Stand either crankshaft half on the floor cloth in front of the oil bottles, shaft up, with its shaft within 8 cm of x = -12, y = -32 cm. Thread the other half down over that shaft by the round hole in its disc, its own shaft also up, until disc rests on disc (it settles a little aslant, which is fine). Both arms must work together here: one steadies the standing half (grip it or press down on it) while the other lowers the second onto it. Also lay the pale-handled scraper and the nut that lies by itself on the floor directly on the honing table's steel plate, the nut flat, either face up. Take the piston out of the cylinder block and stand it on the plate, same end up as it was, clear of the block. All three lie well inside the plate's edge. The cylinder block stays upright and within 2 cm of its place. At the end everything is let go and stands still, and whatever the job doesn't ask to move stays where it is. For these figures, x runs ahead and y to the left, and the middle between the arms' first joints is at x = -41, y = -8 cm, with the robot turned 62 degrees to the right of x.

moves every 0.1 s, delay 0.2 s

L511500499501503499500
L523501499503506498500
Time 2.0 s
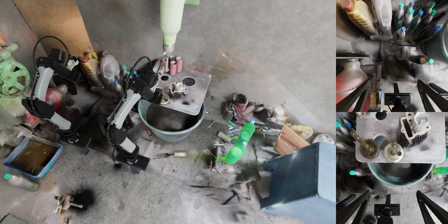C553 R473714434517588544593500464093 L348712480518588544594499466093

L540501498505510497494
L551499499508512495493
L562495499511514493491
L568493501513515491495
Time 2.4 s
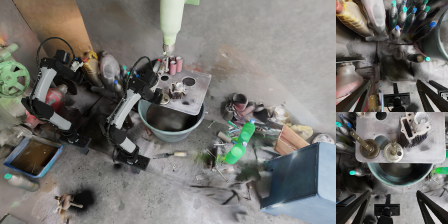C553 R473714434517588544593500464093 L359715479523588542589498455087

L572493502512514491492
L573492504511513491495
L575492506509513492492
L578496508507513493495
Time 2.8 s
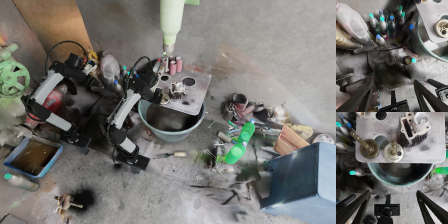C553 R473714434517588544593500464093 L385715475540582542575497434076

L580495508506513493492
L581489507508513492494
L582485505509514490492
L582485504510515489494
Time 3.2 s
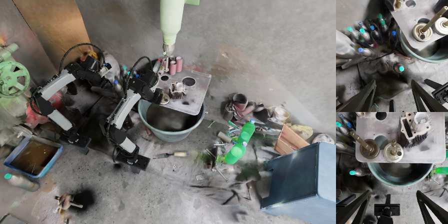C553 R473714434517588544593500464093 L407719474547581536564497423067

L579488504509516489492
L577489505509516489495
L570491506509515490495
L564492505508514490500
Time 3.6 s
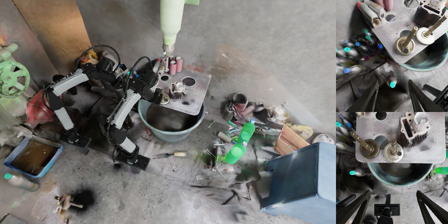C553 R473714434517588544593500464093 L430720474557576532551498414058

L555496505506510492500
L549499507505506493500
L538500507504504494500
L529501507503503495500
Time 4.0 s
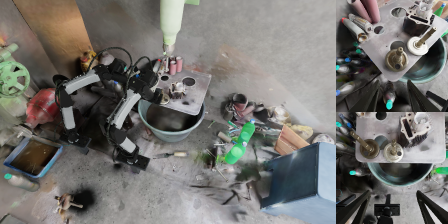C553 R473714434517588544593500464093 L448724475563572529542500409055

L519495506503502495500
L514490505503501495500
L511487503503501495500
L510487502503501495500
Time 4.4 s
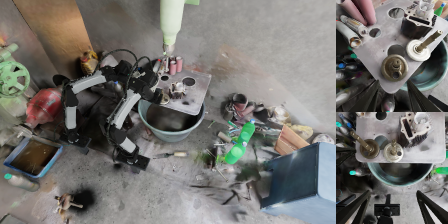C553 R473714434517588544593500464093 L452727476563572528541500409055

L510489502503501495500
L509491502503501496500
L509491502502501496500
L508492501502501497500
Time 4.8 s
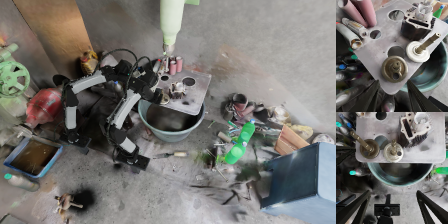C553 R473714434517588544593500464093 L453726477564571529541500409055

L508492501502501497500
L508492501502501497500
L508492501502501497500
L508492501502501497500
L506493501502501497500
L504496502
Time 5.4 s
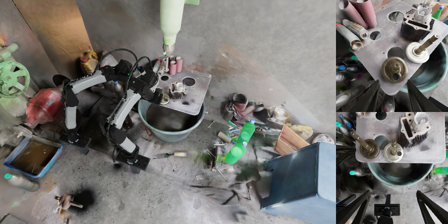C553 R473714434517588544593500464093 L454724477565570529541500409055

L503498502
L502499501
hold
hold
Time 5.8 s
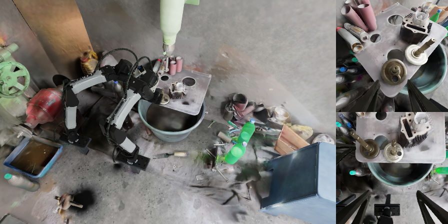C553 R473714434517588544593500464093 L454724477566569530541500409055

hold
L508503502
L514506503
L517509504500501500493
L516511505500500500493
L513510505500500500490
L512508506501499499494
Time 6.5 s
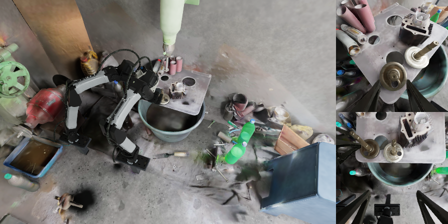C553 R473714434517588544593500464093 L459727478566569529540500408048

L509506505501499499494
L507506503500499500500
L504503502
L502500502
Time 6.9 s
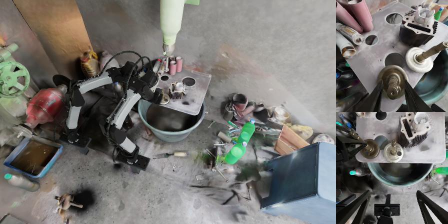C553 R473714434517588544593500464093 L462730479566569528539500408040

L501498501500499499460
L501496501500499499460
R502504506507496496492 L504481502503500494483
R505509513514492491492 L508465504506500489484
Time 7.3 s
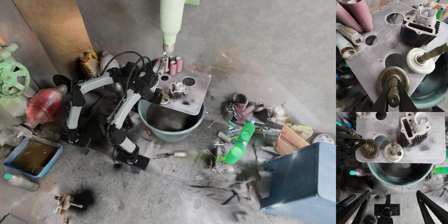C553 R473714435517588544593500464092 L462730479566569529540501408017

R506511518520489487488 L510449505508500484484
R508503524525487484492 L512433506511500480490
R511498530528492485488 L513420506513500476490
R512496533529497487492 L514407507515500472490
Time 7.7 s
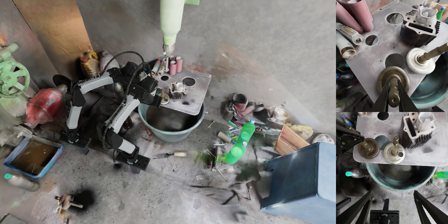C553 R473721436520582554595497469079 L462730479566569529540501408017

R513497534529503490487 L514398507516501470490
R513495533529508493491 L514389507517501468490
R514492533529510495488 L513381506517501468490
R514489532529511495492 L512373505517500468490
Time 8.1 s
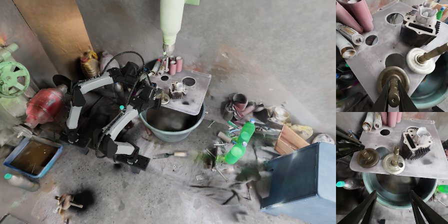C553 R476728443527564571594497467061 L462730479566569529540501408017

R517490533523509495500 L509369504517501469490
R518491533517506496500 L505371502516501470490
R517489530512504496500 L499381498515501472490
R514494525508503497500 L495392496514501475490
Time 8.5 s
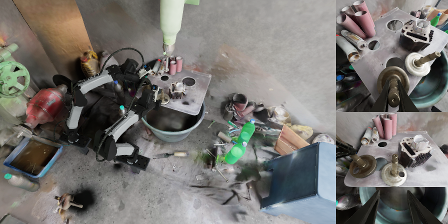C553 R480730452534552579592501460055 L464719480569565531540501408017

R507494516506502497500 L492405494512500477490
R504493510504501498500 L490408493512500477490
R502493505503501498500 L492407494513500475490
R502495504503501499500 L494404495514500473490
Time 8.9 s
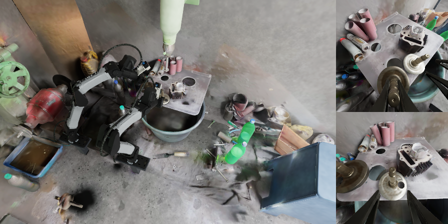C553 R482730456535548580591501459055 L461719478566569529540501408017

R502495503 L495398496515500472490
R501495503 L496389497517500469490
R501496503 L498381498518500467490
R501497503 L498381498518500467490
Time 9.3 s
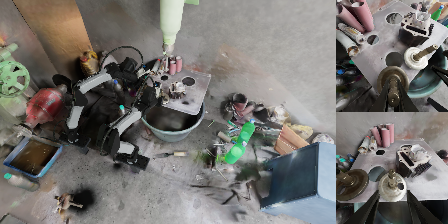C553 R482730457536548580591501459055 L460724478563573527540500408017

R501497503 L499381499518500467490
R501497502 L499382499518500467490
R501497502 L499382499518500467490
R501497502 L499382499518500467490
R501497502 L499382499518500467490
R501497502 L499382499518500467490
R501497502 L500385499518500468490
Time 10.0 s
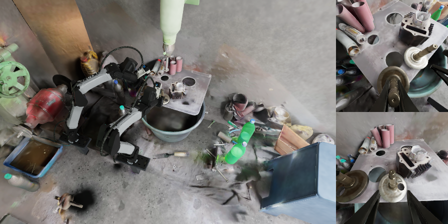C553 R482730457536547581591502459055 L459723478563573528540500408017

R501498502 L501393500517500469490
R500498502 L504407501515501473490
L506422502513501476490
L506432503511501478490
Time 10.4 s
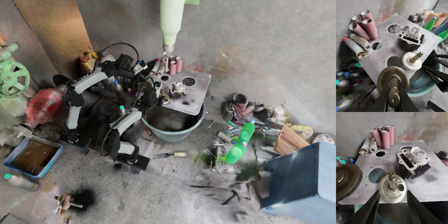C553 R483729457536546581591502458055 L458711477570565531540501408017

L506434503511500479490
L507434502511501479490
R502504507 L495439505510498480490
R504508514 L483444509509495482490
R506510518499500500494 L465448514509491482490
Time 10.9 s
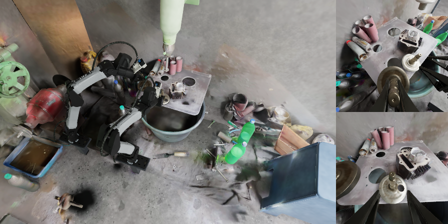C553 R483729458536546581591502458055 L458711477570564531540501408017

R507508518500500499494 L450447520509487482490
R508503517502500498490 L441444528511483481490
R509497517503500498493 L440441533513481480490
R507495515503500498493 L445442533514481480490
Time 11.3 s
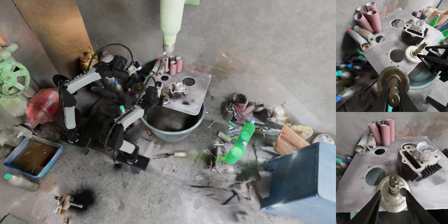C553 R484735463535549580591501459047 L443716478563570534547499412017

R506494513503500498500 L448447532514482481490
R504490509504500498500 L449455530513483483490
R504487507504500498500 L448461530513483484490
R503487505503500498460 L447465530513483486490
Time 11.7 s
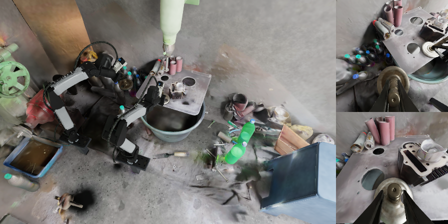C553 R486738466536549580591501459040 L419714486556568548565500424017

R502488504503500498460 L447465531513483487490
R504473507508500496482 L449464531514484488490
R505457511513500493481 L450464530515485489490
R506441513518499490481 L450470528514485491490
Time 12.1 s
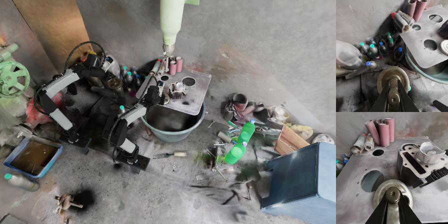C553 R486737466536548580591501458019 L399716492546569556577500437017

R507425515523499488490 L450475527513486493490
R507412516527499485490 L449480527511486494490
R507399517531499483490 L448483527511487496490
R507390516533499482490 L450485524510488497490
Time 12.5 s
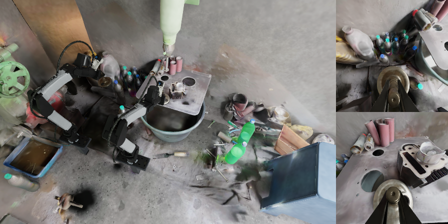C553 R486737466536548580591501458020 L382718497536570562586500450017

R507380516535499481490 L453487521509490498490
R506372515536499481490 L467486517509493498490
R506364514536499481490 L478486513509497498490
R504361510535499481490 L492485509508500498490
